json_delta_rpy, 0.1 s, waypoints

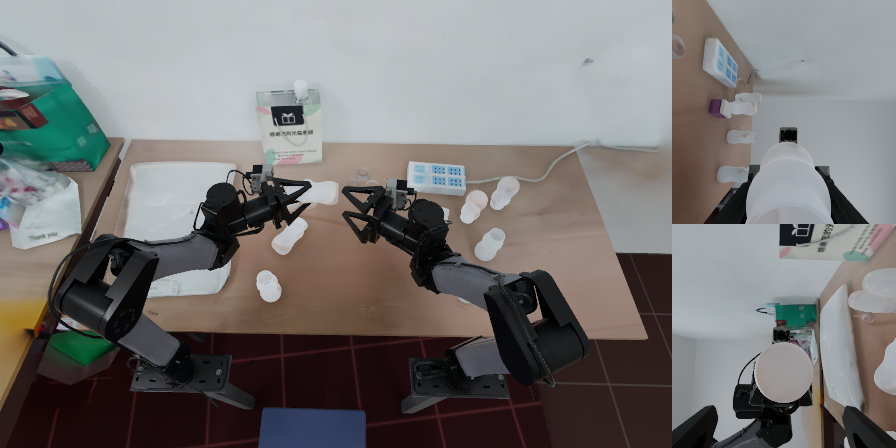R 319 -61 229, 54 84 -2, -2 -1 -100, 90. L 347 35 226, 45 -89 -3, 3 -2 100, 50. Camera -134 -46 914, 51 1 -86, 2 -100 -1

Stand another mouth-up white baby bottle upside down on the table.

{"right": {"position": {"x": 17.0, "y": 28.2, "z": -4.0}, "rotation": {"roll": 0.0, "pitch": -0.1, "yaw": 0.3}, "grip": 0.86}, "left": {"position": {"x": -0.2, "y": -0.1, "z": 1.4}, "rotation": {"roll": 0.0, "pitch": -0.4, "yaw": 0.0}, "grip": 0.48}}
